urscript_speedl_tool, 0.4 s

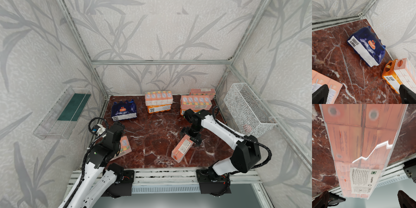R 209 759 299, -17 96 -22, 81 1 -59, 93. L -259 639 332, -29 50 81, 54 -61 58, 93. Camera 901, -1 77 64, 100 1 0

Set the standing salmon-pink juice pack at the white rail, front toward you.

speedl(in_tool([0.000, -0.003, -0.004, 0.01, 0.01, -0.03]), a=5) # right
rq_move(0) # right
speedl(in_tool([-0.005, 0.003, -0.001, 0.00, -0.01, 0.01]), a=5) # left
rq_move(0) # left
